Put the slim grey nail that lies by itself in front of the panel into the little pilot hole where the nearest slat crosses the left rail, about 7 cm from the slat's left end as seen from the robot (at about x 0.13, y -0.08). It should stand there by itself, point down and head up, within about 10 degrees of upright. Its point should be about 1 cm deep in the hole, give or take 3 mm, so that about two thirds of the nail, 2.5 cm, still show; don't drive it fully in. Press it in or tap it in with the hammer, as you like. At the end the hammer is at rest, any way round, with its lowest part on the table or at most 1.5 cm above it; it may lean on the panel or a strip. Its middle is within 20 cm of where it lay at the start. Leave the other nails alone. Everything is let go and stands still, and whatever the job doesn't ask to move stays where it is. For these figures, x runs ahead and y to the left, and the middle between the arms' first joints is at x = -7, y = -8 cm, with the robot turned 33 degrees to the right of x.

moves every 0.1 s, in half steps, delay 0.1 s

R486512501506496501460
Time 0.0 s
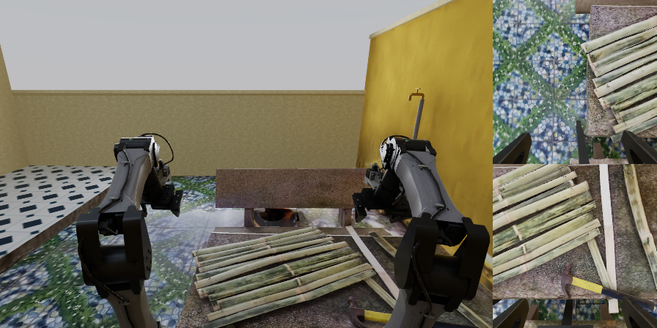C517 R588589416503588548600499496092 L440591425500587549600502496092

R471522500511492502460
R453536501516490500476
R440532506527490500500
R455512510527494500500
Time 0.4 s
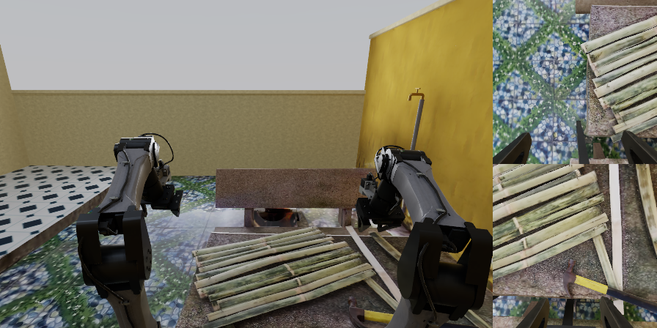C517 R583597414499589546600500501051 L440591425500587549600502496092

R460514515527500500500
R461522519527502500500
R449540512525498500500
R451540509525500502500
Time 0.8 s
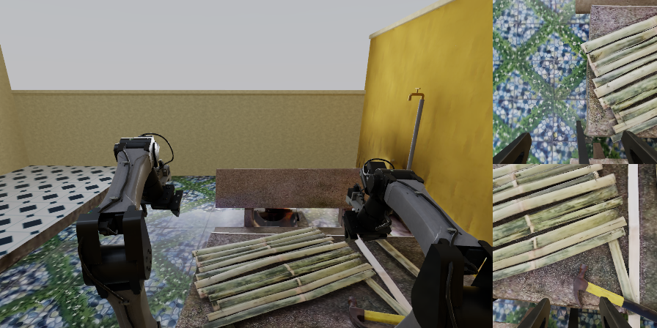C517 R574605413496586551600501507050 L440591425500587549600502496092

R454536513529502502500
R454538513529504502500
R471518515525506502500
R475518516525508502500
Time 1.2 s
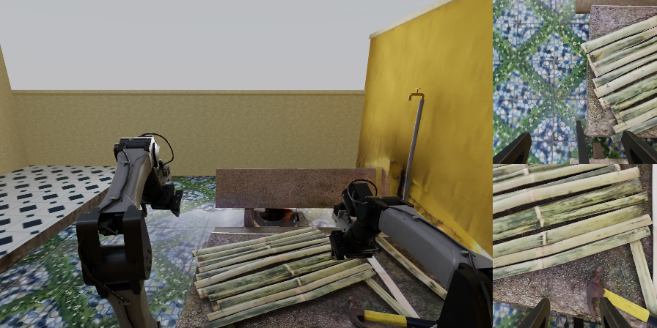C517 R565616410493583555599500513050 L440591425500587548600502496092

R475524514528506504500
R462546505526502504500
R473524508524504505500
R476520512526506504500
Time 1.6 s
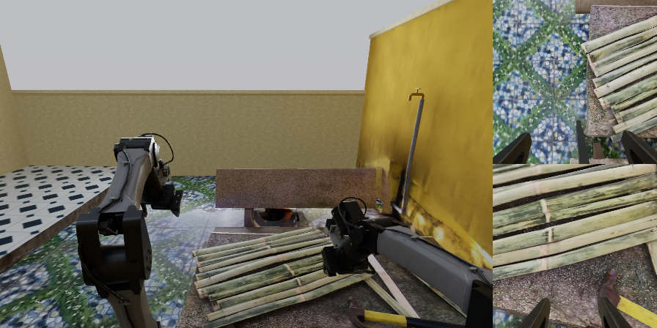C517 R560626408492580559599499515050 L440591425500587548600502496092

R476524510528506506500
R467546499528502506500
R479524505524504505500
R479520509526506506500
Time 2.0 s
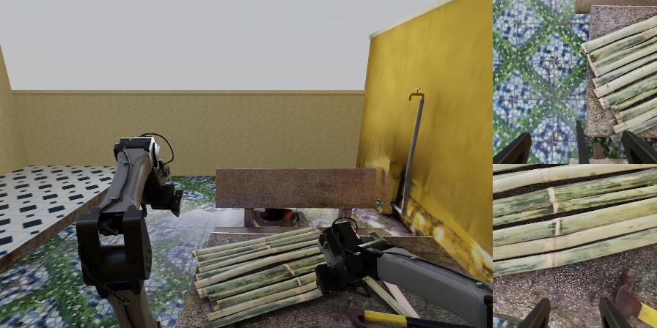C517 R555636405490578562598498518050 L440591425500587548600502496092

R480518511528506508500
R477534499527502508500
R482528500523506509500
R485512507523508509500
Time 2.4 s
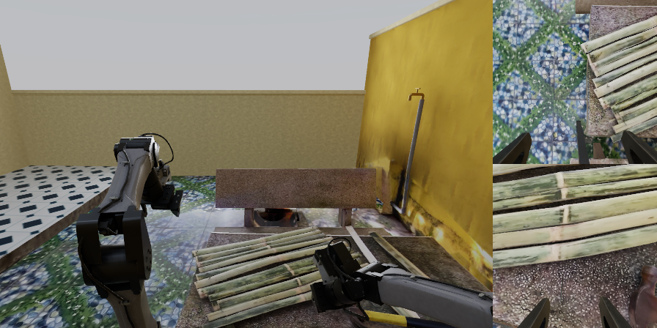C517 R552645402488574566598497521050 L440591425500587548600502496092

R488502511521510510500
R492498512519510510500
R494492512516510509500
R494492512514508509500
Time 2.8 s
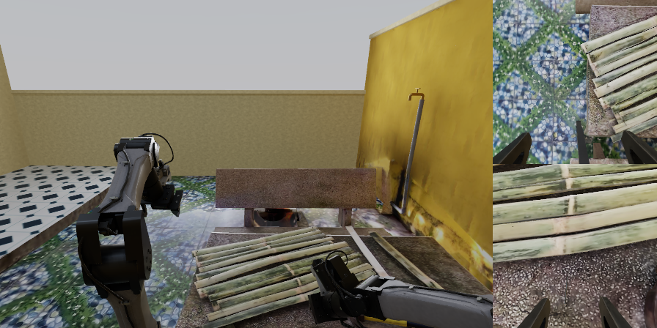C517 R551650400488572568598497521050 L440591425500587548600502496092

R494492510514508507500
R495496507512508508500
R495498505512506506500
R497498505512508506500
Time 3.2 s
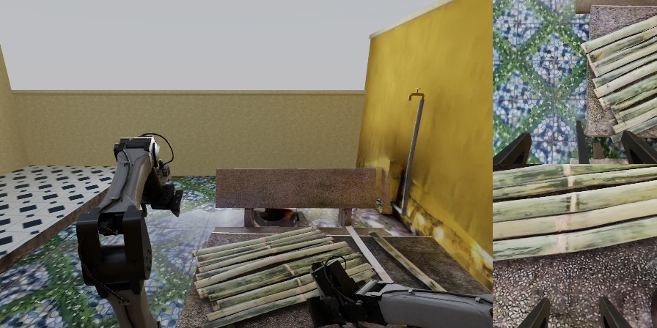C517 R550652399487571570598497521050 L440591425500587548600502496092

R497494507510506506500
R498490511510508506500
R501486512510508506500
R501486512510508506500
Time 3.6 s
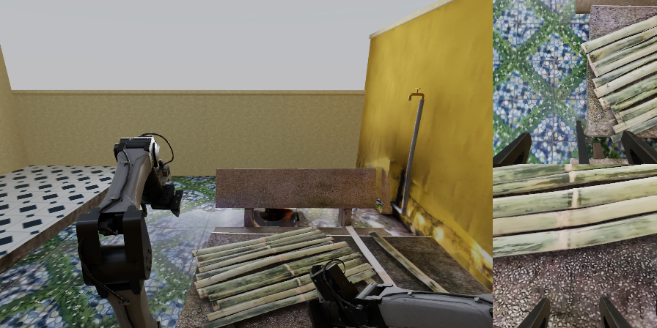C517 R549653399487570570598497521050 L440591425500587548600502496092

R501486512510506506500
R500488510509506504500
R500488510509506504500
R500488510509506504500
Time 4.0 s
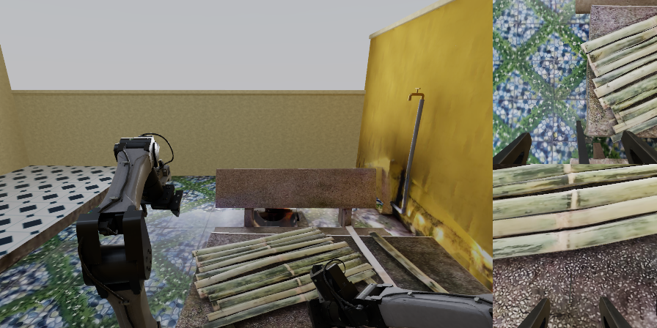C517 R549653399487570571598497520050 L440591425500587548600502496092

R500488510507506505500
R500488510507504505500
R500488510507504505500
R498488511507504505500
R498488509507504505500
R498488509507504505500
R498486511509504504500
R498488511507504505500
R500488510507504505500
R500488510507504505500
R498488509509504504500
R498488509507504505500
R498488509507504505500
R500488510507504505500
R500488510507504505500
R500488510507504505500
R498488509507504505500
R498488509507504505500
R498490509507504505500
R500490508507504505500
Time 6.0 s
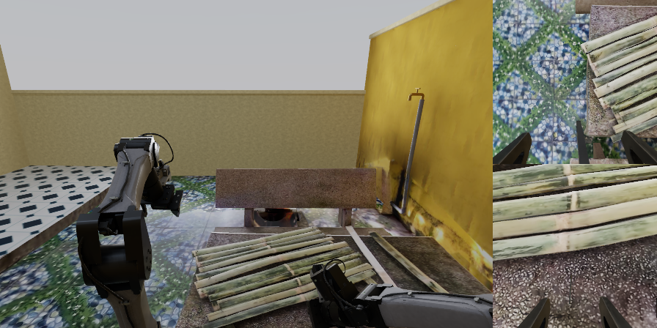C517 R549653399487569571598498520050 L440591425500587548600502496092

R500490508507504503500
R502490508507504503500
R502490508507504503500
R502490508507504503500
R502490508507504503500
R502490508507504503500
R501492506505504503500
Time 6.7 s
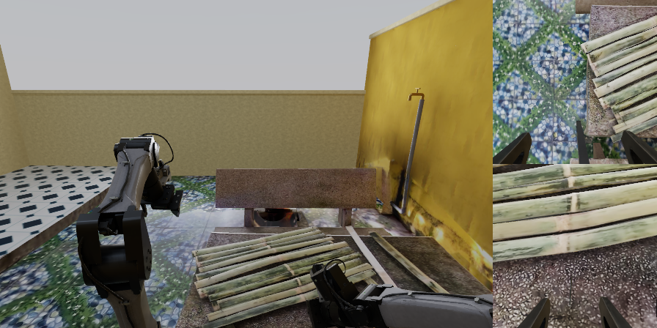C517 R549652400487568572598498520050 L440591425500587548600502496092

R501494504
hold
hold
hold
R500506498500504502477
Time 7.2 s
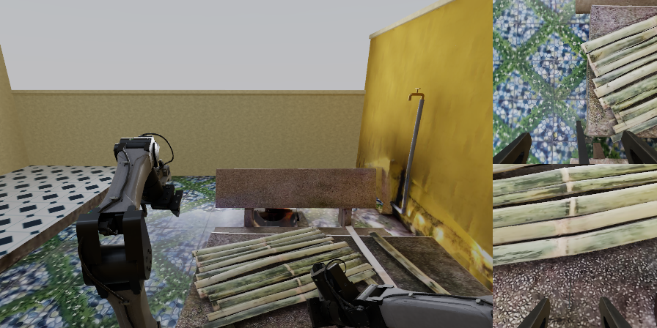C517 R549652400488567573598498519050 L440591425500587548600502496092

R497512497500504502477
R496524493500504500487
R496530491
R496532491500506500500
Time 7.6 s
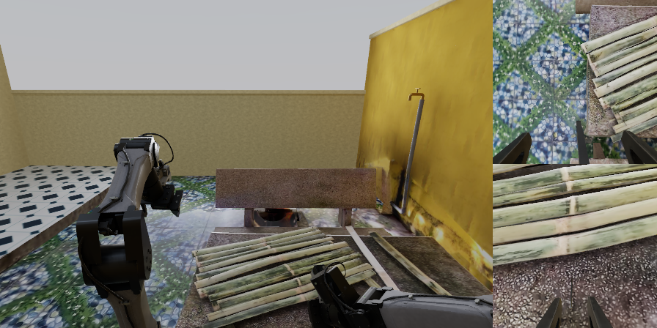C517 R549653399488566574598499517027 L440591425500587548600502496092

R496530493500506500500
R497524497500506500500
R498512500
R500512500
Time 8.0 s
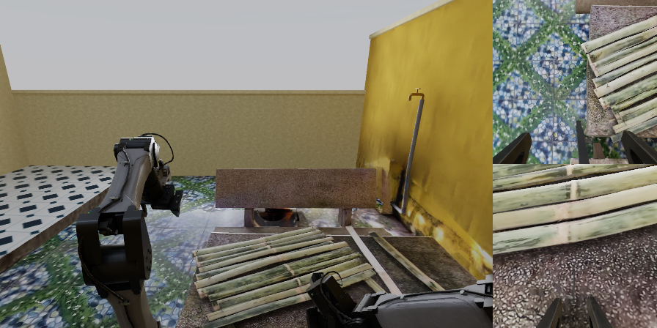C517 R548658398489567573599499516027 L440591425500587548600502496092

R498514498
R499518496
R499520496
R499516496
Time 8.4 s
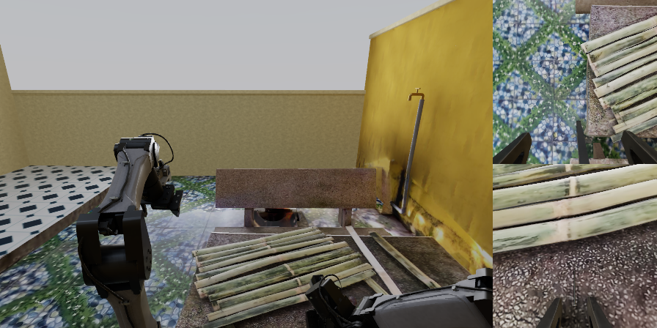C517 R548660398490566574599499515027 L440591425500587548600502496092

R500512498
R500508498
R502508498
R503508495
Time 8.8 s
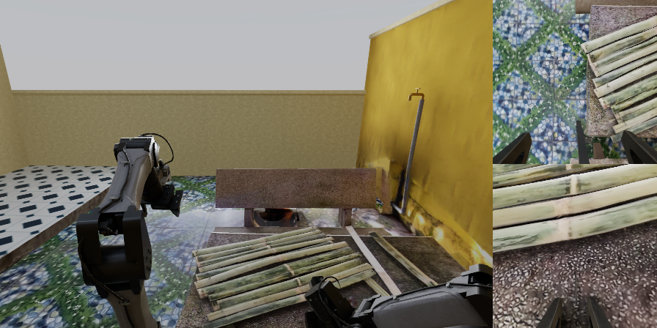C517 R548660398489566575599500515027 L440591425500587548600502496092

R503508495
R503510495
R503510495
R503510495
R503508495
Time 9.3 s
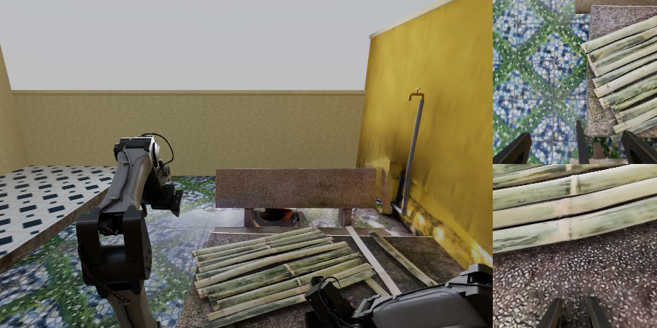C517 R548660398489566575599500514027 L440591425500587548600502496092

R503508495
R505508495
R503508495
R505508495
R503508495497500497493
R503508495497500497493
R503508495497500497486
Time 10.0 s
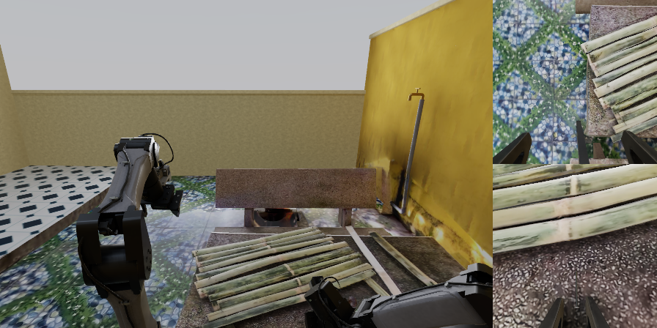C517 R548660398489565575599500514022 L440591425500587548600502496092

R505508495497500497488
R505508495497500497490
R505508495497500497493
R505508495497500497495
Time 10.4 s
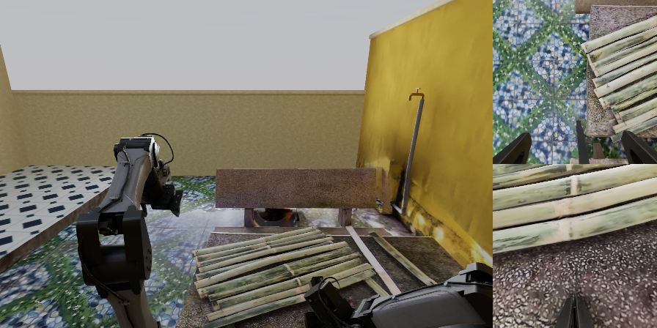C517 R547660398489565575599500514004 L440591425500587548600502496092

R505508495
R505508495
R505508495
R505508495
R505508495
R505508495
R505508495
R505508497
R505508497
R505508495
R505506495
R505508495
R505508495
R505508495
R505508495
R505508495
R495482503506498509497 L500504500500500500460
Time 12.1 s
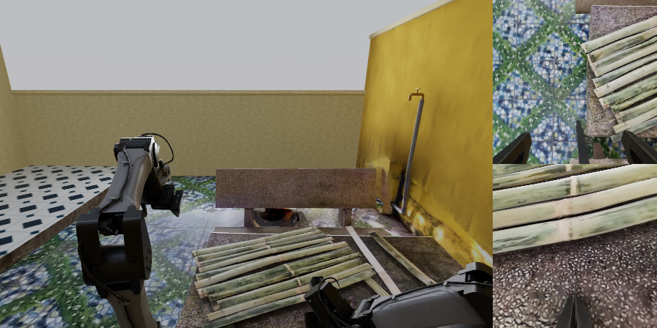C517 R547660398489565575599500514003 L440591425500587548600502496092

R486456509515498521497 L500508500500500500460
R479432515524498532497 L502514498500500500460
R468406522530498542497 L502516498502500500467
R468396520531498546497 L502512498502502500476
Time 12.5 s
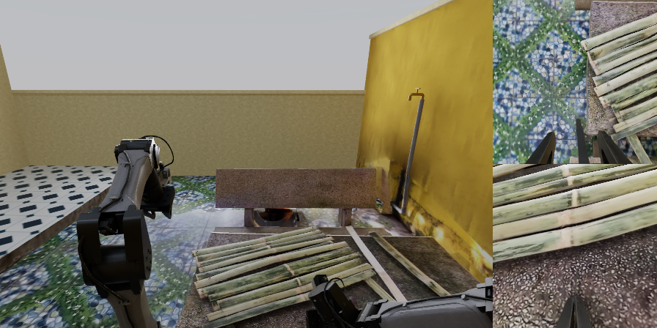C517 R547656399484558580599507514003 L440593424500589546600502496035

R473394515531498546497 L502506498506502501492
R471412507521486522497 L503502497506508499500
R467432501513474495497 L505504495503514495500
R461446499506464474497 L507504494501518494500
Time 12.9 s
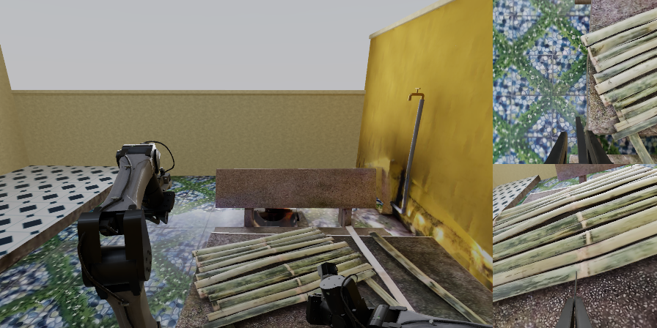C517 R544644400475543587596522517003 L440597424501590544600501495020

R452434499509458467497 L507510494498520492500
R446434498510456465497 L510518491494522491500
R446438498510454463497 L512526489491522488500
R444442496510454463497 L513532487489522486500
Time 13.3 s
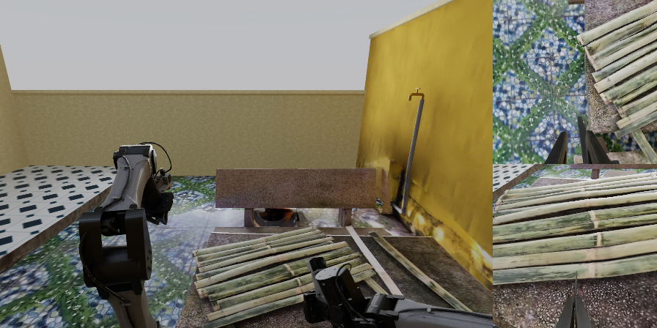C517 R540641400470549582595504532003 L439597424505590544599501488020

R442442497510454465497 L515534484487522487500
R439444495510452465497 L518534481487524487500
R441444495510454465497 L518534479487524487500
R440446497510454465497 L517534478486524485500
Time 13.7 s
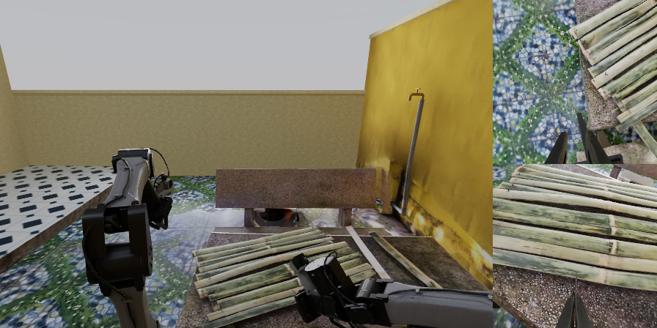C517 R535639398467557575586484549003 L439602423511591540598497480020

R440446497511454467497 L517536476486522485500
R442448497511454467497 L519536475486522485500
R442450497511454467497 L520536473486522483500
R440450497511454467497 L520536473486522483500
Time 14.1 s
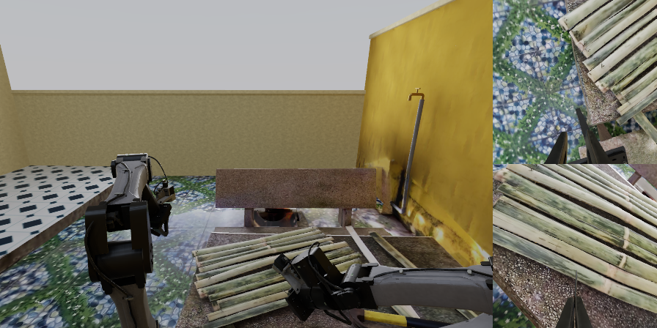C517 R529638397466564569569467564003 L440606422517592534596493472020

R440452497509454467497 L520536471484522483500
R439454495509454467497 L522536470486522483500
R441454495509454467497 L521536468486522483500
R441458495506454466497 L523538466486522483500
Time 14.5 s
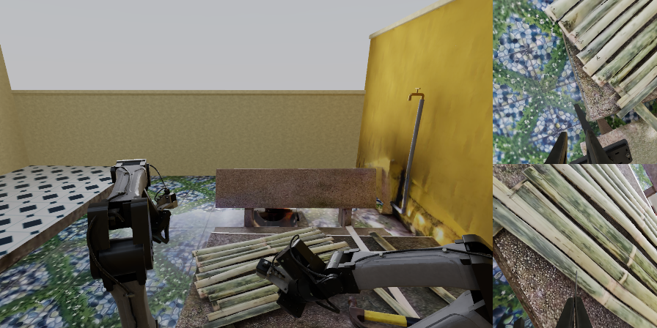C517 R522637396468571563546454576003 L440612420522593528592489463020

R444462496506456466497 L523538466484522483500
R444464496506456466497 L524538464483522481500
R446466496506456466497 L524538464483520481500
R448466496506456466497 L524538460485520481500
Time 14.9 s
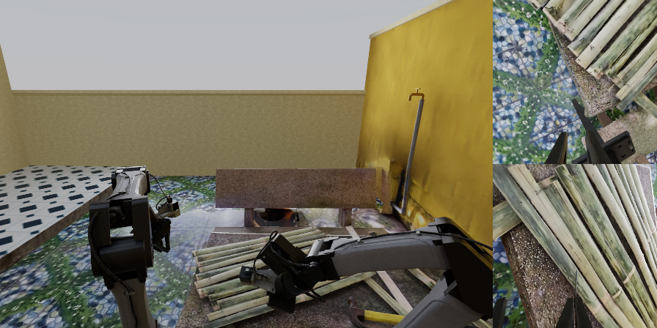C517 R516636395472578556520447583003 L441617417527594521588484455020

R448466498508456463497 L526536459485520481500
R450468497508456463497 L526536459485520481500
R452470499508458461497 L526536461485520481500
R455472500508458461497 L527536459485518481500
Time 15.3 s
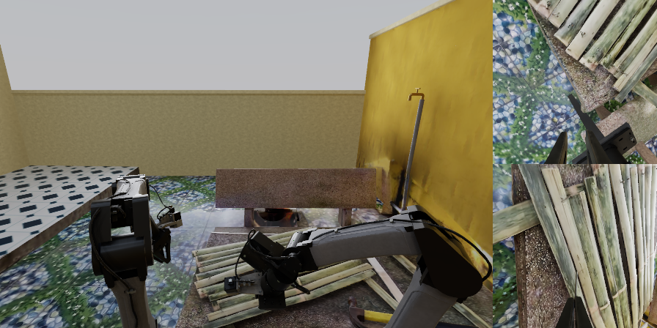C517 R509636394477583551492446584003 L443624413532594513583479449020

R455474502508458461497 L528536461485518481500
R457478502508458461497 L528536461487518480500
R459480501507458459497 L526538463488518482500
R459482499507458459497 L527538465488518482500
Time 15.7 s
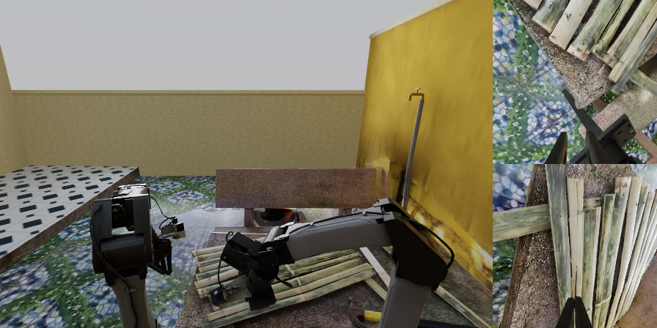C517 R503637393485586548466450579003 L444630408536593504578472443020

R461482499507458459497 L527534467490518482500
R463484500507458457497 L529532467490518482500
R467486499507460457497 L531530466489518480500
R469490501506460455497 L532528468487518480500
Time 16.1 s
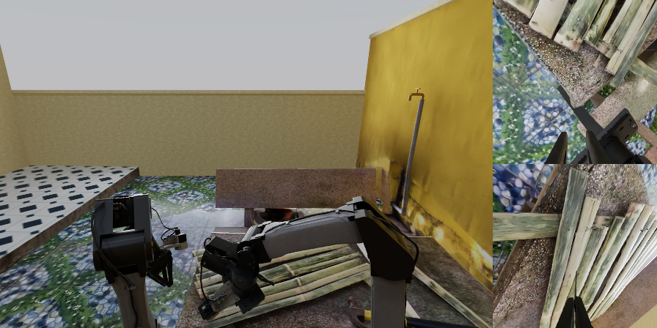C517 R496638393493588548442458570003 L446636404539592496572467439020

R473492500506458455497 L532526468487518480500
R478492501506458454497 L532522470487520480500
R480492503504458454497 L534520468487520480500
R484494502504458454497 L534518470487520480500
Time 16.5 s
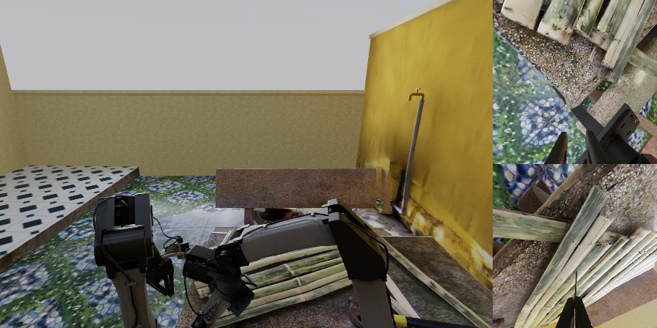C517 R491640392503587549423471557003 L447642401542590489566462435020

R488496501504458454497 L534518468485518481500
R492496502505458452497 L534514470488514482500
R492496502505458452497 L532512470491508486500
R495490503504468462497 L529504473493504487500
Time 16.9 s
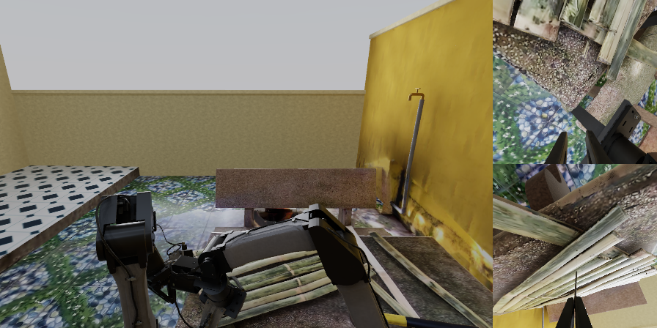C517 R489643392511585551410487541003 L449646399543588483559458431020

R499488504503472469497 L527502475493502487500
R499488504502474471497 L528502477493500487500
R499486504501480477497 L528498477493500487500
R497490503500484482497 L528498477493500487500
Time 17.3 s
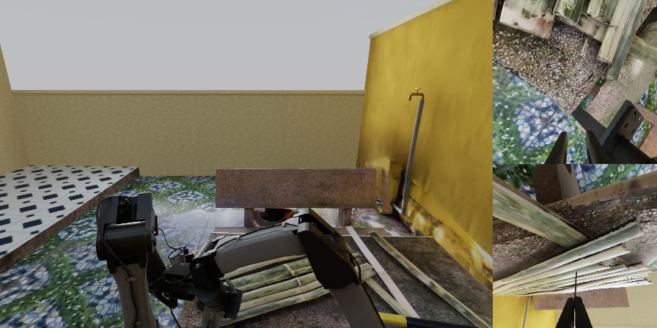C517 R488644393516583554405499530003 L450648397543588481558457431020

R498492502501490487497 L528498479495500487500
R496492501500492492497 L528498477493500487500
R496494501500494492497 L530496477493498489500
R496492501501494494497 L526492480493498489500
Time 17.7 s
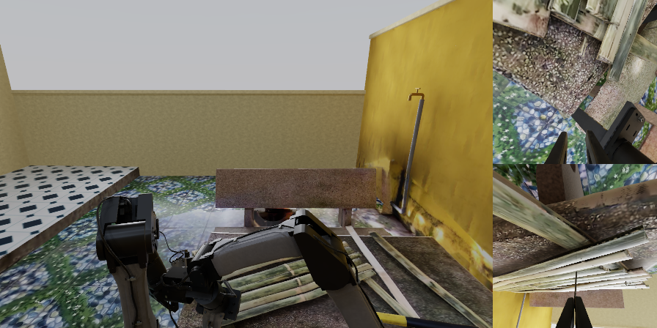C517 R488645393518582554404503527003 L451650396544588481557457430020

R496490501501494494497 L524490480493498489500
R496488501501494494497 L523486482493496489500
R497488503501494494497 L523484482493496489500
R497488503501494494497 L522484481493496489500
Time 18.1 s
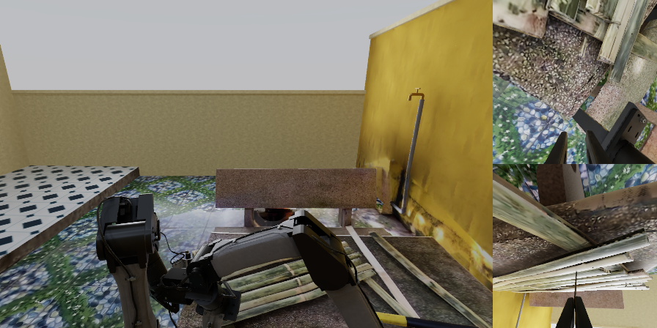C517 R488645393518582554404504527003 L451651396543588481557457430020

R497488503501494496497 L522484481493496487500
R497488503501494496497 L522484481493496487500
R497488503501494496497 L522484481493496489500
R497488503501494496497 L522484481493496489500
R496488501501496496497 L522484481493496489500
R496488501 L522484481493498489500
R496490501 L522484481493498489500
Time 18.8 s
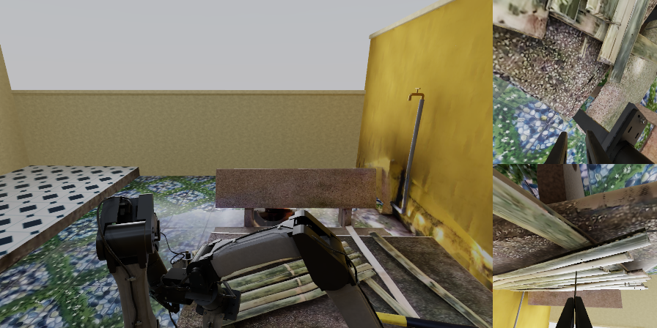C517 R488645393518582555403504526003 L451651396544588481557457430020

R500492500 L522484481493498489500
R500494500 L522484481493496489500
R500492500 L522484481491496490500
R500492500 L518484481491496490500
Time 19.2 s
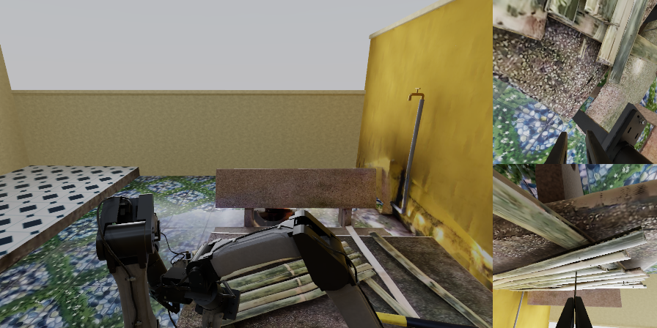C517 R488645393518582555403504525003 L452651396544588481556457430020

R500492500 L516484482492498492500
R500494500 L516484482492498492500
R502494500 L516484482492498492500
R502494500 L516484482492498492500
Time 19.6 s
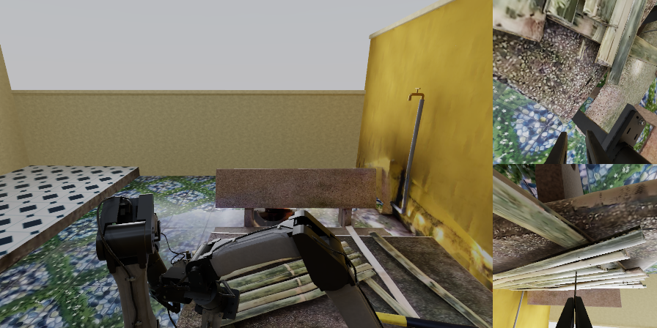C517 R487645393518582555403504525003 L452651396545587481556456430020

R502496500 L516484482492498492500
R502496500 L514484482492498492500
R502496500 L514484482492498492500
R502496500 L514486482492498494500
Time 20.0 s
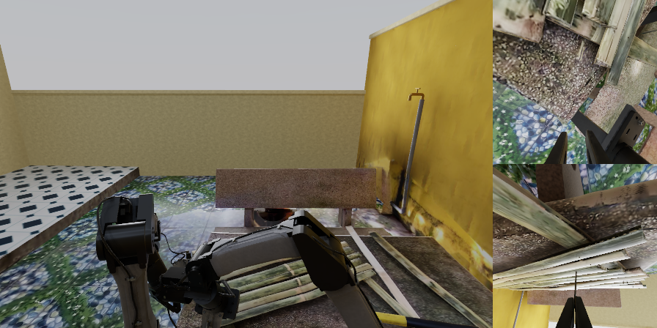C517 R487645393518582555403504525003 L452651396545587481556456430020

R502496500 L512486483492498494500
R502496500 L512486481492498494500
R502496500 L510486481492498494500
R502496500 L510486481492498494500
R500496500 L510488481493498495500
R500496500 L510488481493498495500
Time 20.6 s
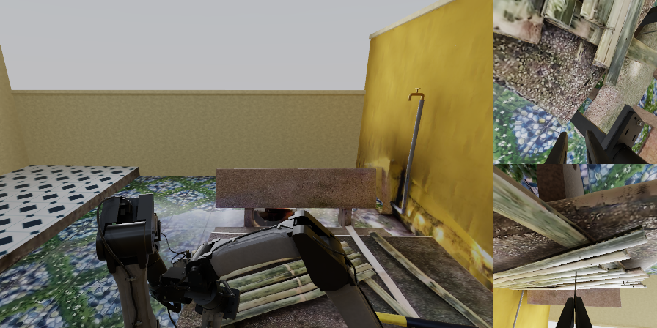C517 R488644393518582555403505525003 L453651396546587481556455430020

R500496500 L510488481493498495500
L510488481493498495500
L510488481492498494500
L509490484493498495500
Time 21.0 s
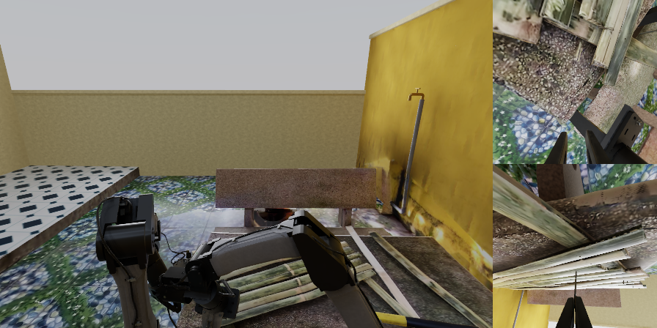C517 R488644393518581555403505525003 L453650396546587481556455430020

L509492486493498495500
L507492486493498495500
L507492486493498495500
L507492486493500495500
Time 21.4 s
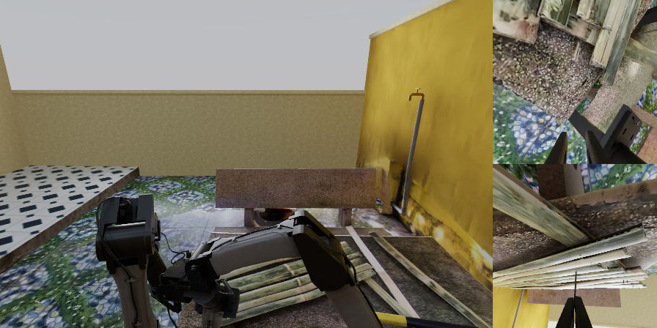C517 R488644393519581555403505525003 L453650395546587481556455430020

L508492488495498495500
L508492488495498495500
R498504500 L508492488495498497500
R496508501 L506494488495498497500
R494512501 L506494488495498497500
R492514502 L506494488495500497500
R492510502 L506494488495500497500
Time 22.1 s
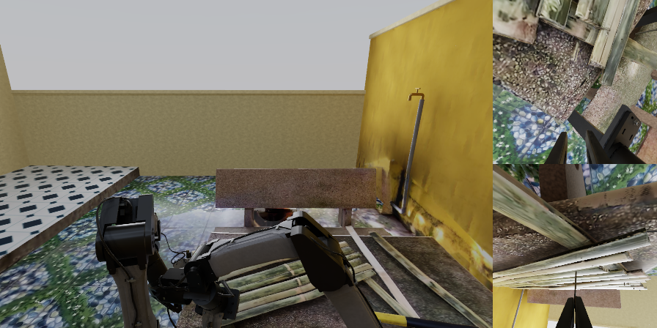C517 R488645393520581555403507525003 L453650395547586481556455430020

R492504502 L506494488493500497500
R492502502 L506494488493498497500
R492500502 L506494488493498497500
R492500502 L506494488495500497500
R492502502 L506494488495500497500
R492502502 L506494488495500497500
R492500502 L506494488495500497500
R492500502 L506494488495500497500
R492500502 L506494488495498497500
R492500502 L506494488495500497500
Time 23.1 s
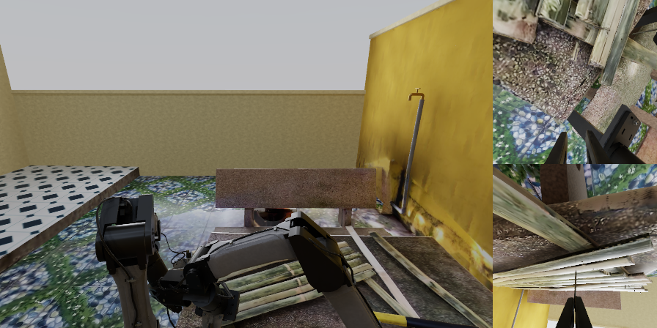C517 R488646393521581555403508525003 L453650395547586481556454431020

R492500502 L505494493
R492502502 L505496495
R492502502 L503496495
R492500502 L503496495
